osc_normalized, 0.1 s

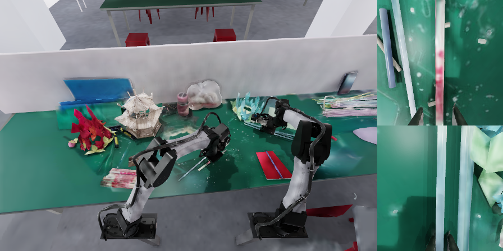R 504 -372 16, 36 19 -92, 87 -43 25, 10. L 306 -53 40, 13 -17 -98, -80 -59 0, 26. Camera -117 60 825, 63 1 -78, 0 -100 -1

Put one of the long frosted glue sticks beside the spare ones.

[0.000, 0.000, 0.000, 0.000, 0.000, 0.000, 0.90, 0.001, -0.006, -0.043, 0.000, 0.000, 0.000, 0.42]
